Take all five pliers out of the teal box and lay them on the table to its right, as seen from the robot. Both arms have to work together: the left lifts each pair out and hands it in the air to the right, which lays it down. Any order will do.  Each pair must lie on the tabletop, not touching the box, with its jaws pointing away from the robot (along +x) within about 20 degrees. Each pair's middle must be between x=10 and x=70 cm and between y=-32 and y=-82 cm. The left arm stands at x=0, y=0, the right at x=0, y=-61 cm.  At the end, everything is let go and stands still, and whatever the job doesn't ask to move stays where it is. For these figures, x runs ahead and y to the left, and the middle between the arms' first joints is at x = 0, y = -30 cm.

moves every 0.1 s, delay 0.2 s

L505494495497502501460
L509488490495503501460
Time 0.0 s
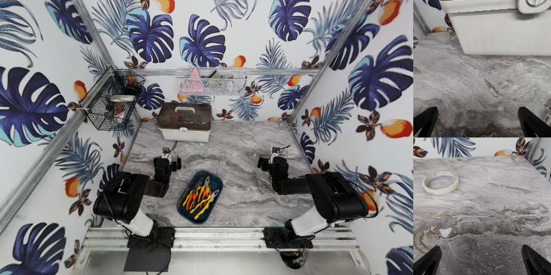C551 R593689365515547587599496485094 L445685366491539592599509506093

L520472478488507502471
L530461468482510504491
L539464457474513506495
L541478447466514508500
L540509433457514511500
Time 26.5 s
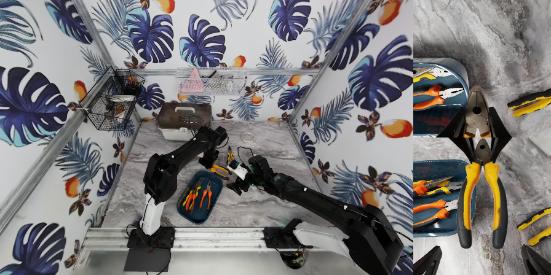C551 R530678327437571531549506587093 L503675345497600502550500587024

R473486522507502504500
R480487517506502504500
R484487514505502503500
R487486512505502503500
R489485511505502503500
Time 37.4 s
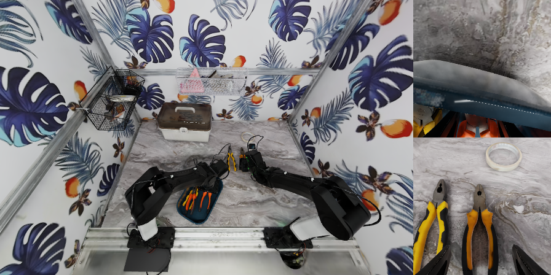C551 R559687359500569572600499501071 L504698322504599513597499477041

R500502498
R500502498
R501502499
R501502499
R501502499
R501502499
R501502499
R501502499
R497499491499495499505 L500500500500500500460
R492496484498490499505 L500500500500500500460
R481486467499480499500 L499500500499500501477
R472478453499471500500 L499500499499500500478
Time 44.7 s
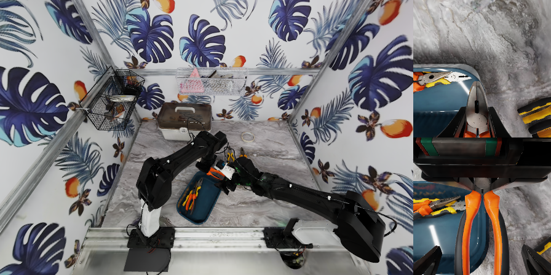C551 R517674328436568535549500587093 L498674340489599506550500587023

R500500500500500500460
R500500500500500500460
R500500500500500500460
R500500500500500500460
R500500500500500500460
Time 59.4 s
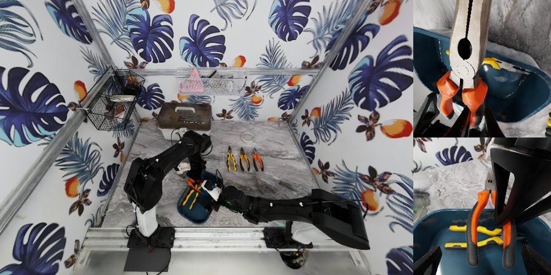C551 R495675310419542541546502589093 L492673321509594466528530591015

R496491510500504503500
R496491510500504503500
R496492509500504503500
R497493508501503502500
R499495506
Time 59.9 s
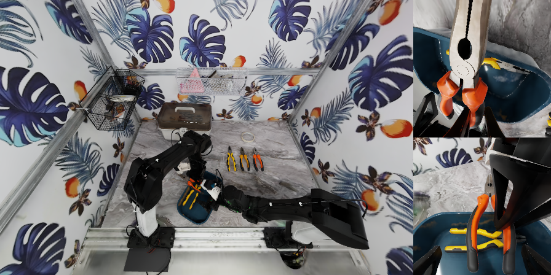C551 R494673311419541542547503588093 L492673321509594466528530591015

R500498504
R501500503
hold
hold
hold
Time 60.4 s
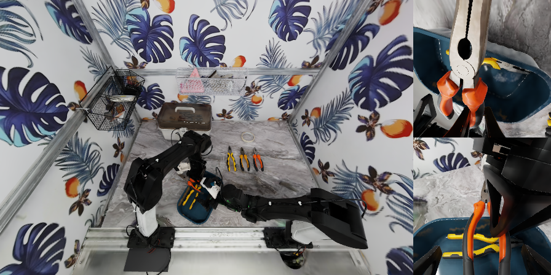C551 R494672312419540544549502587093 L492673321509594466528530591015

hold
R500500499500500500460
R500500499500500500460
R500500499500500500460
R499500497499498500460
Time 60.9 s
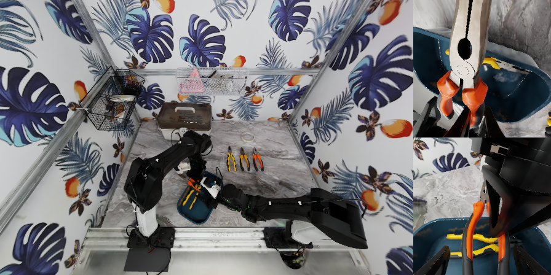C551 R494672313420540546550502586054 L492673321509594466528530591015

R498500497499498500460
R498500497499498500460
R498500496499498500460
R499500497
R499500497
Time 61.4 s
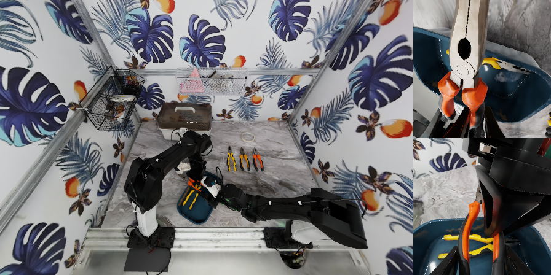C551 R494672314421540546551502586051 L492673321509594466528530591015

R499500498
R499500498
R499500498
R499500497
R499500498
R499500498
R499500498
R499500498
R499500498
R499500498
R500500498
hold
R500500498
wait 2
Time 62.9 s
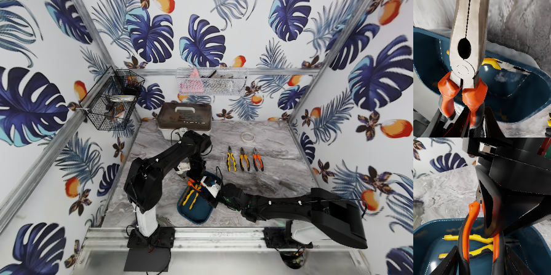C551 R494672314420540545550502586051 L492673321509594466528531591015

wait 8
L501500501501500499514
L501500501501500499511
L501500501501500499509
R500496503502502502490
R499493505503502503490 L498500498
R499492505504502503490 L498500498
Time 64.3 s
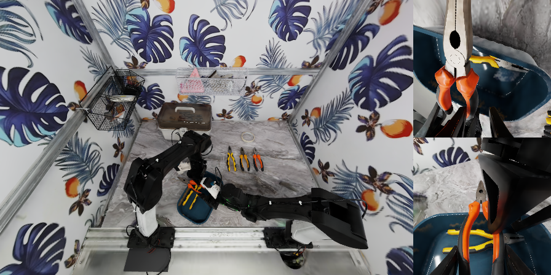C551 R495674312420544542548504588051 L493673321510594467528529591026

R499492505504502503490 L498500498
R499492505503502503490 L498500498
R499493505503502503490 L497492501
R499493505503502503490 L496484504501500500500
R498493505503502503490 L496476507
R499495504502502501490 L495471508502500499500
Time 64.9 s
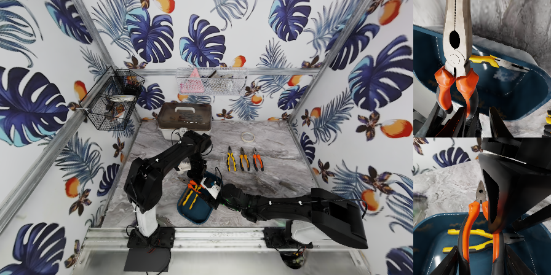C551 R495674312420542543548504587051 L493672321510594467528529591026

R509501500 L494478505
R521505499500501497490 L491488496497500502500
R546507503499506497490 L490494490495500503500
R564505507499511497490 L492494490495500503500
R577504526499521497490 L492495489496504503500
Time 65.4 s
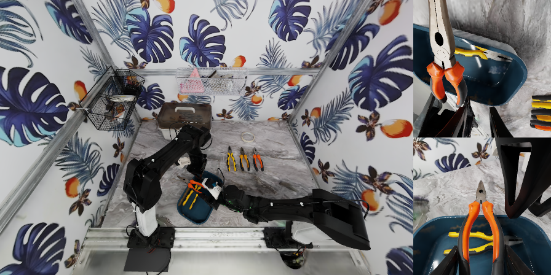C551 R498673310419539543548503588051 L493666326514595473529522593026

R581507542499529496490 L492497488496507503500
R582513552498533495490 L493500487499516502500
R587518559497537494490 L489504481499524504500
R598521569498541493490 L481507471497531509500
R608523577498546493490 L469510460494534515500
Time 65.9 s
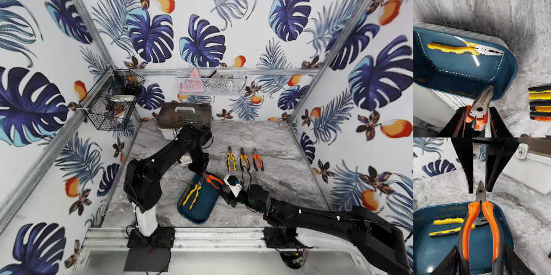C551 R520669317423535553558505581051 L499666331520596481541509591026

R619526582499552492490 L458512449491535520500
R628525586500557492490 L449512439487536525500
R601520556500538495490 L471506462496537513500
R580518540500525497490 L485505477502538505500
R575518531501520498490 L488506482504538503500
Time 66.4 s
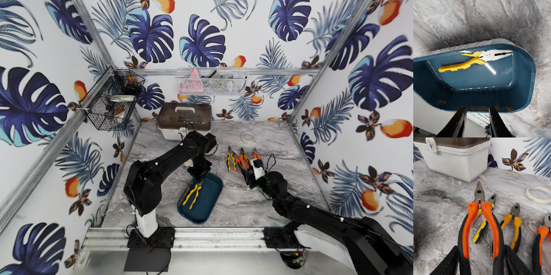C551 R560677345464538585592502539051 L493672321501598478573515567026

R575517527501520499490 L492508486505538501500
R571516519503518499490 L495509490506539500500
R567515514504517499490 L496510491506539500500
R551518508504512499490 L497510493507539500500
R537521504503509500490 L498510493507538499500
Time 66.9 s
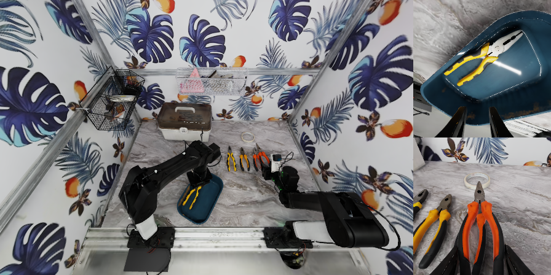C551 R591686355492540591600500508051 L491675315491598485595513528026

R518522501502504500490 L498509494507538499500
R508522499501501500490 L499509495507537499500
R503517497500500500490 L500508496507533499500
R504514496499501501490 L500507497506529499500
R504508496 L500504499505522499500
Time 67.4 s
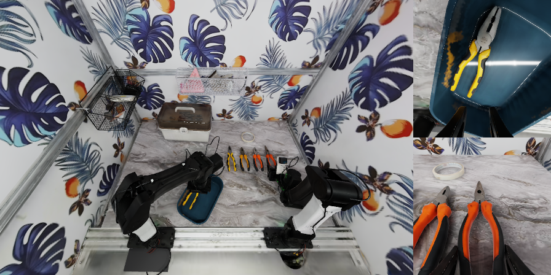C551 R599696356499540591600499502051 L490679311488599495599511489026

R504507496 L500503501504516500500
R504508495497501501490 L500501501503510500500
R504510495496501501490 L500501500502507501500
R504512494495501502490 L499500500501504501500
R504511494495501501490 L499500499501503501500
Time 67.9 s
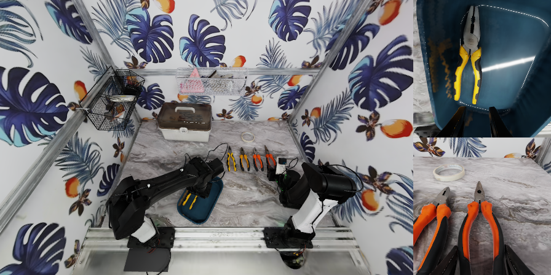C551 R599695356499538593600498502051 L491680310490599502594511468026

R502509495496501501490
R500508496497500501490
R500507497
R500505498
hold
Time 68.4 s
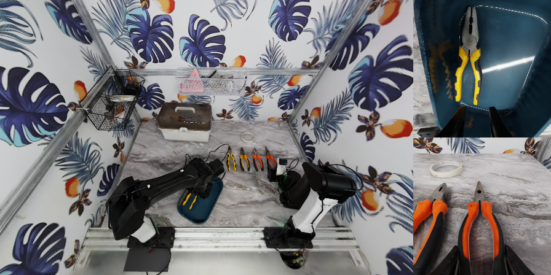C551 R600698355499540592600499501051 L490680310489599503593512465026

hold
hold
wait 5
R500501499499501500515 L501506502500500499505
R500502499499501500515 L503513503501500498505
R500502499499501500514 L502524505
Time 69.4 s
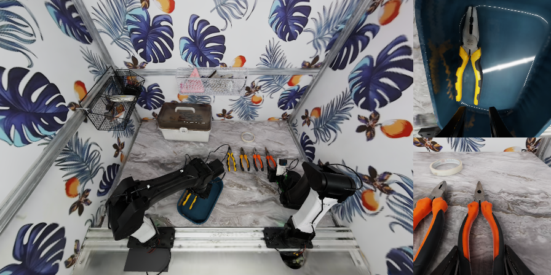C551 R600698355499540592600500501051 L490681310489599504593512465026

L503532506501499498500
R500494499 L502535506
R500487498 L502536506
R501475497 L501532506
R501470495 L500528506500499500500
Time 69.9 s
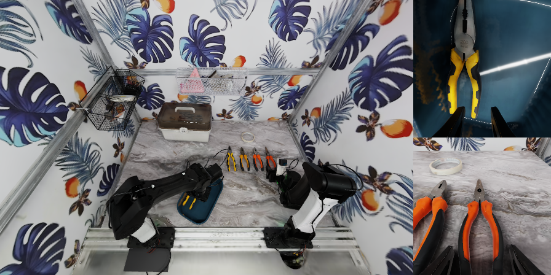C551 R600696355499540592600500501065 L489691309490599504593511465030

R500480493496500501500 L500520506
R498494492493500501500 L499516505
R499510493491500502500 L499511504
R500512496492500501500 L499508503
R500507499496500501500 L499507503
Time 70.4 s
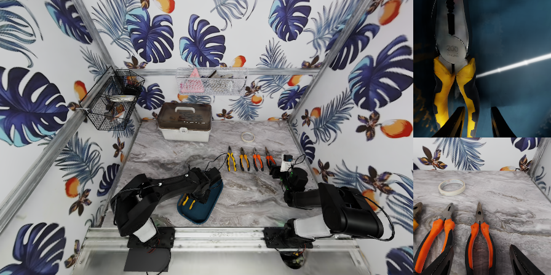C551 R600685354500538593600499501065 L489697310491599505593511465030

L498506503498499502500
R501497503 L497506502498499502500
R501497503 L497506502498499502500
R501497503 L499504502
R501496503 L500502502
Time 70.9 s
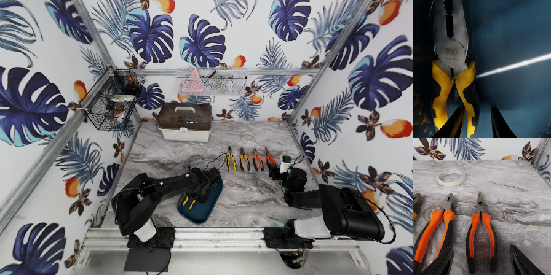C551 R600687353499542591600500501065 L489698310490599504593511465030

R501497502 L501501501
R500498501 L501501501
hold
hold
hold
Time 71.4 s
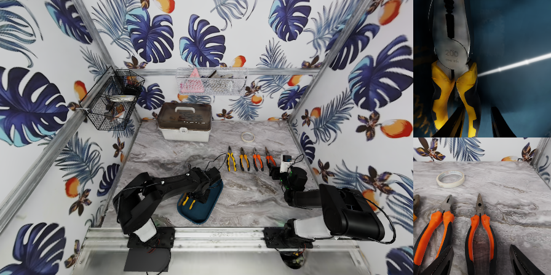C551 R600687354499541591600500501065 L489698310489599504593511465030

R492499495499498500511 L501501501500499500470
R484500490497497500511 L501501501500499500470
R465494488497492501506 L501501500500499500484
R447493486495487501500 L502501500500499499484
R436494478494484501500 L501501500500499499484
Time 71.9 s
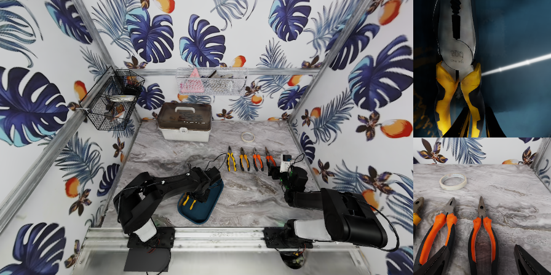C551 R598683354497539592600499503076 L488698311489599504593512465016

R434495473493484500500
R436495465493485499500 L500495497499498500490
R438497460493487498500 L498490494498496501490
R439495457495487498500 L498475491498493502490
R439493457496487498500 L497460488497490502490
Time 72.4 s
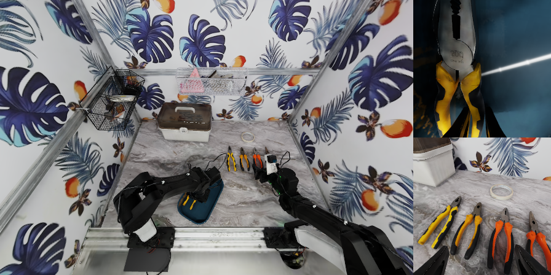C551 R565672344469536588594500534076 L488698311489599504593512466016

R439492457497485499500 L499446488499488502490
R437488457499484499500 L500438488500487500490
R436491455500481500500 L501440491501482499490
R435493454501478500500 L500447494501477499490
R444498460501481500500 L500463502500468501490
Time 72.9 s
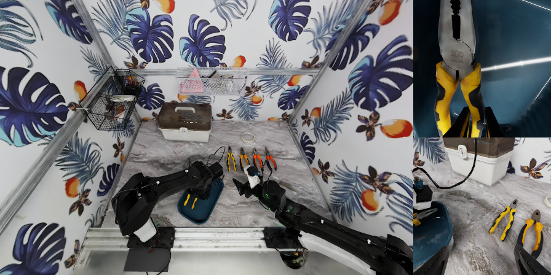C551 R538666325444536575580500559076 L490687310488599501597512478016

R451496466502483501500 L500474508500461501490
R464492478503489503500 L500484514499455502490
R474491487502493504500 L500488516498453502490
R485491495502497504500 L501488516498452502490
R491492499502499503500 L503486516499452501490
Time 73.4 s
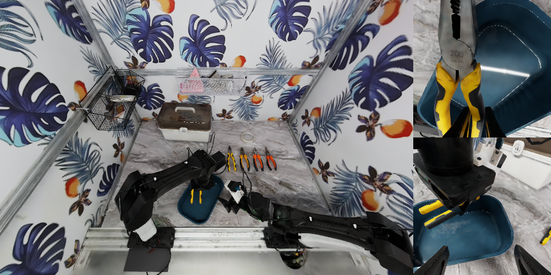C551 R518668309428539557561499579076 L494678316490599497598511519016

R494493500502499503500 L502485515499453501490
R495494500502499502500 L502486514498454501490
R495495499 L501486511498460501490
R495495499 L500487508497466501490
R495496499 L499487502497476501490
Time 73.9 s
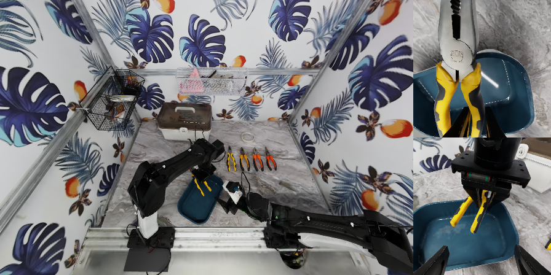C551 R516667309426538556560499580076 L496678327493599492571510569016

R497497500 L497487498497484502490
R499498500 L496487493498491502490
L496487491498495502490
L495487490498497501490
L495487491498498501490
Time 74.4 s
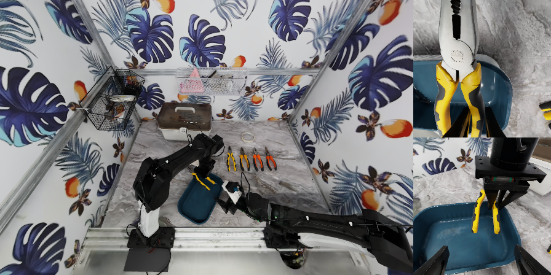C551 R515666308425536556559499580076 L498677331496599491551510585016

L496488491
L496487491
L496488492
L497489493
L498492495
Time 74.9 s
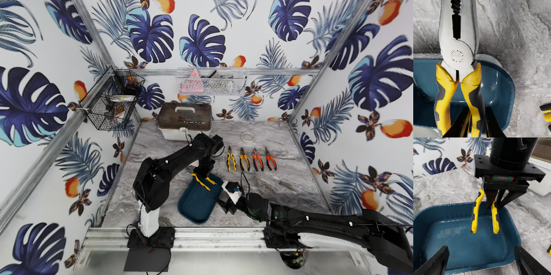C551 R515666308425536556559499580076 L497677330495599489550512586016

L499492497
L500494499
L501496500
hold
hold
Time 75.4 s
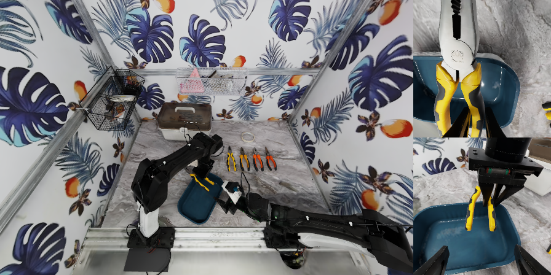C551 R515666308425536556560499580076 L496674328495599488549513586016

hold
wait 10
R493502503498499500517
R486504506496498500517
R476508513494498499509
R471511517493498499500
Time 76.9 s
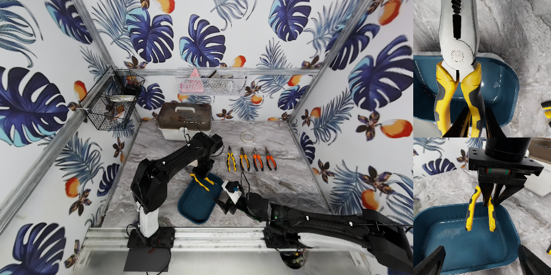C551 R514666309425537555559499581093 L496674329495599489549512586016

R472510519495499501500
R475508517497499503500
R481507513498499504500
R484506512499499503500
R488503509499499503500
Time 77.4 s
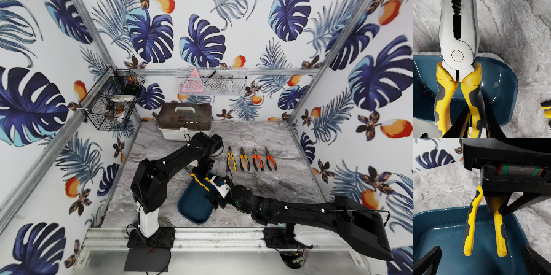C551 R504671315427543553559500581093 L496674329495599489549512586016

R491502508499500503500
R495501505499500503500
R497502504
R498502503
R498502503
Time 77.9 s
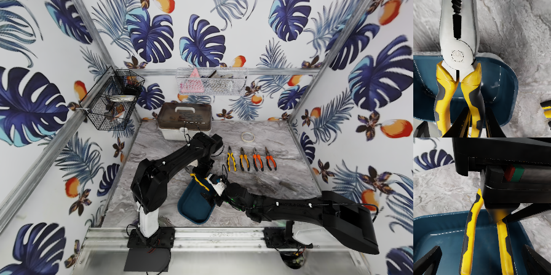C551 R501672317427543553559501581093 L496674329495599489549512586016

R499503503
R499503503
R499502502
hold
hold
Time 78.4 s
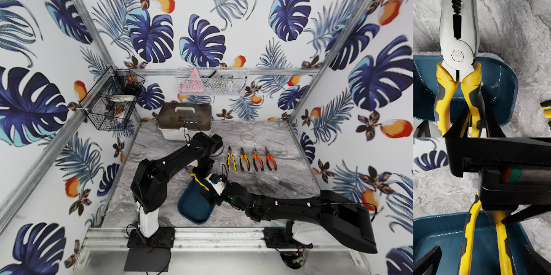C551 R501672317426542553559501581093 L496674329495599489549512586016

hold
hold
R501502500
R501502500
R501502500
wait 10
R501501500500500500460
R501501500500500500460
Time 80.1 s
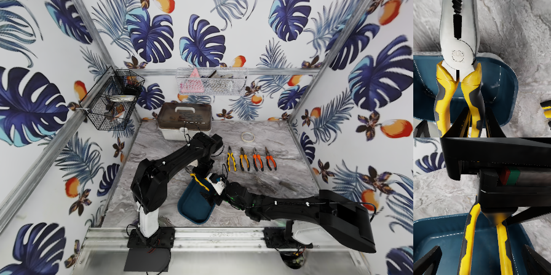C551 R501672317425542552558503581093 L496674329495599489549512586016

R501501500500500500460
R499501497500499500460
R499501497500498500460 L501501502
R499501498500499500460 L501501502
R499501497500499500460 L501501502
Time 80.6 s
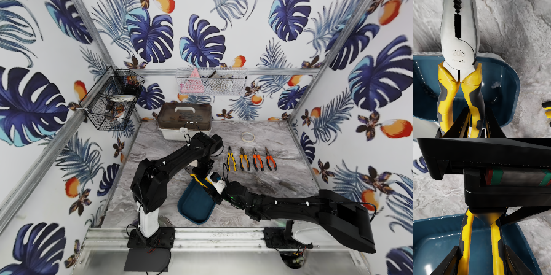C551 R501672319426542553560503580051 L496674328495599488549513586016

R499501498 L501501501
R499501498 L501501501
R499501498 L501501501
R499501498 L501501501
R499501498
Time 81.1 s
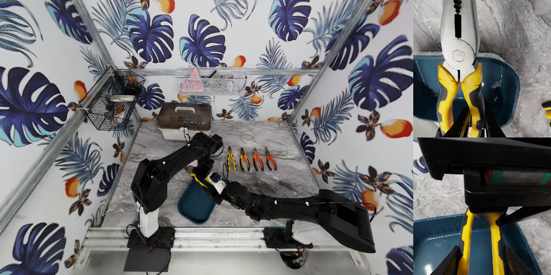C551 R501672319426541554560503580051 L496674328494599488549513586016

R499501498
R499501498
R500501498
R500501498
R499501498
R499501498
R499501498
R499500498
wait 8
L500499501500501500514
L500499501500501500510
L500499501500500500508
R499494503
R498487507503502505490 L498499498
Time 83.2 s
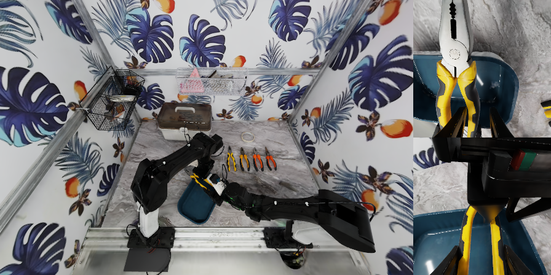C551 R502675317427545551558502581051 L497674329496599489549512586026

R499482514505504506490 L496499495498500502500
R499481515505505506490 L495499495497500503500
R499481513505505506490 L495499495497500503500
R499482512505504506490 L496491496497500502500
R499485510504504505490 L497485497497500502500
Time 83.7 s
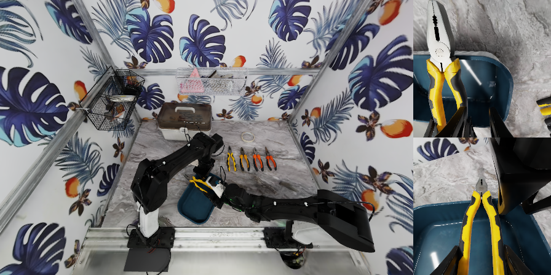C551 R501677314426548547555504583051 L497674330497600491550510586026

R499488507503502503490 L498479498
R499492503 L498478498497500502500
R508496498 L496488496496500503500
R516497495 L495497495496500503500
R540501493500503499490 L494504494496500504500
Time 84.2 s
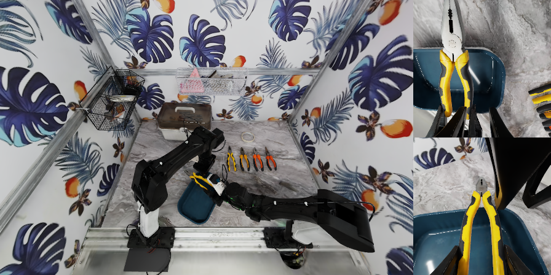C551 R501674317426543552558503581051 L498665331498600492550508586026

R560508492498505497490 L496506496496500503500
R573513509498512496490 L497506497497500502500
R577516527497518495490 L498506498498500502500
R576520537496520494490 L498504498
R577520541496521494490 L495504497498500503500
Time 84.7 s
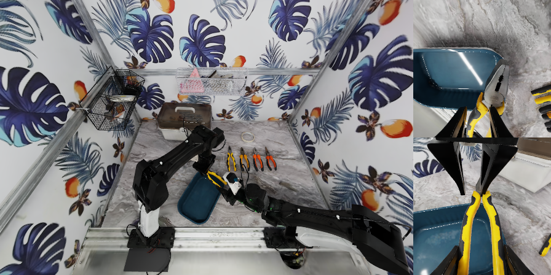C551 R520669320430537561566503575051 L498665330496599490550510586026

R573521534496517495490 L497504497
R567524529495512496490 L498504498
R565528525495509497490 L499503498
R562528524496507498490 L499502499
R560527521497506499490
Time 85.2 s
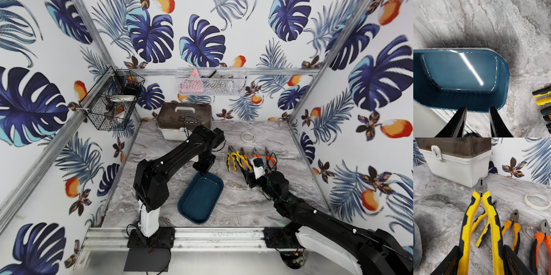C551 R555670341458536584590500545051 L497665330495599489550512586026

R558524519498505500490
R557521515500505500490
R557519514501505501490
R556518511501505501490
R557516510502506501490
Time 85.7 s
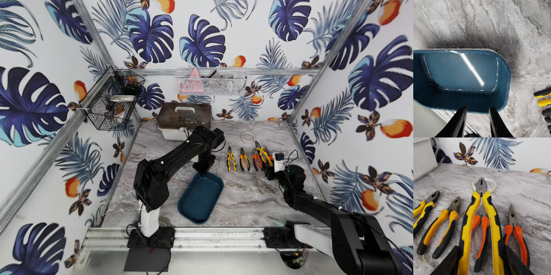C551 R591681352484541590598499518051 L497666330494599489550512586026

R555513510504506500490
R554513510505506500490
R537518507504502500490
R522522505503499501490
R502524503502495502490
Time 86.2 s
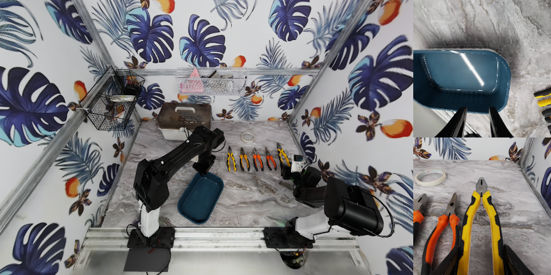C551 R618688355503541591600498498051 L497666330494599489550512586026

R491525502501493503490
R486520500501493504490
R486516499500493504490
R487510499500494504490
R486508499499494504490
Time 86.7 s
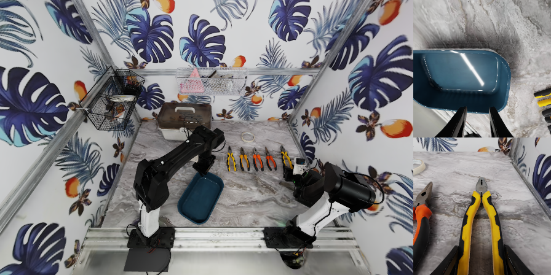C551 R624697355506541591600497495051 L497666330494599489550512586026

R486508498499494504490
R486510497498494505490
R486511496497494505490
R485513496497494505490
R487512496496495505490
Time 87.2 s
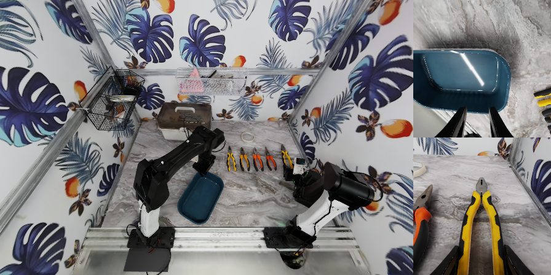C551 R624696356505538592600496496051 L497666330494599489550512586026

R490510496497496504490
R494505497498498503490
R496505497498499502490
R498505497
R498505497
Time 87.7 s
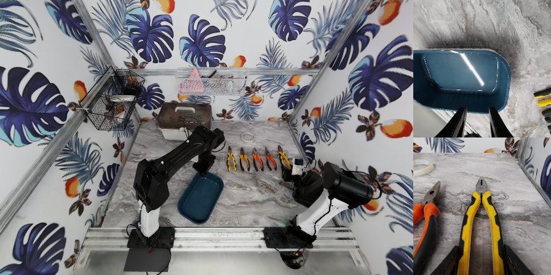C551 R621698356500539592600499500051 L497666330494599489550512586026

R499505497
R499504497
R499504498
R499504498
R499503498
R499503498
R499503498
R499503498
R499503498
R500503498
R500503499
R500503499
